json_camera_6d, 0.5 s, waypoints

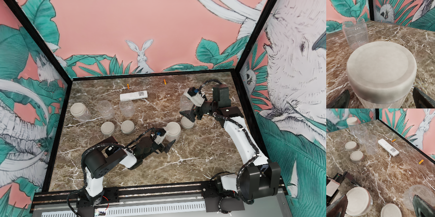R 107 -14 855, -77 -10 64, 47 -76 44, 90. L 28 143 982, 73 -42 53, 65 65 -38, 89. Camera 992, -2 -49 -87
{"right": {"position": [0.107, -0.014, 0.855], "rotation": [-0.442, -0.637, -0.632, 0.468, -0.764, 0.444], "gripper": 0.090}, "left": {"position": [0.028, 0.143, 0.982], "rotation": [0.187, -0.630, -0.754, 0.653, 0.653, -0.383], "gripper": 0.089}}

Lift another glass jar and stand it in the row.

{"right": {"position": [0.107, -0.014, 0.856], "rotation": [-0.441, -0.635, -0.635, 0.468, -0.766, 0.441], "gripper": 0.091}, "left": {"position": [0.049, 0.134, 1.003], "rotation": [0.214, -0.636, -0.742, 0.662, 0.652, -0.368], "gripper": 0.088}}
